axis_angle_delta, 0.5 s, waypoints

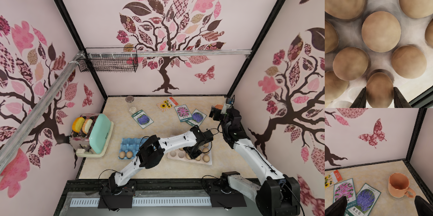R 376 -310 268, 95 -14 -27, -16 -99 -4, 94. L 174 -126 58, 0 0 -100, -83 -56 0, 39. Camera -131 43 888, 64 0 -77, -1 -100 -1

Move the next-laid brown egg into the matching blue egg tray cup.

right position: 0.1 0.0 0.0; rotation: -0.41 -0.83 0.38 0.3
left position: 0.0 3.1 8.2; rotation: -0.94 -0.34 0.01 3.3; gripper: 3.4
